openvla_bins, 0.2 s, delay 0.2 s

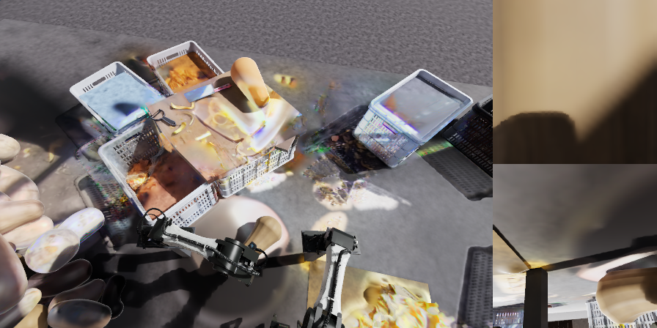R 160 628 934, 8 -12 99, -97 -23 5, 93. L -17 449 1115, 28 15 95, 70 64 -31, 90. Camera 1268, 0 -50 -87

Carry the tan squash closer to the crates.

128 128 128 128 128 128 255 119 134 125 126 127 131 134
